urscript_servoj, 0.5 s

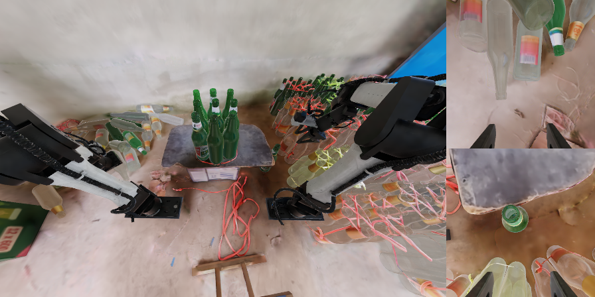R joints -27 101 76 -73 -27 -110, 288 -341 337, 9 46 -88, 99 -16 2, 52. L joints 60 96 34 3 11 15, 201 557 220, 43 35 -83, 66 -75 2, 48. Camera -84 4 784, 56 1 -83, 1 -100 0
servoj([-0.4682, 1.7573, 1.3242, -1.2815, -0.4703, -1.9197]) # right
rq_move(113) # right
servoj([1.0406, 1.6740, 0.5946, 0.0603, 0.1954, 0.2588]) # left
rq_move(126) # left

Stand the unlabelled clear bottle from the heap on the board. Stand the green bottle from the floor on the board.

servoj([-0.4796, 1.7743, 1.3120, -1.3164, -0.5155, -1.9662]) # right
rq_move(114) # right
servoj([1.1073, 1.9864, 0.5441, 0.5063, 0.2391, 0.2935]) # left
rq_move(127) # left
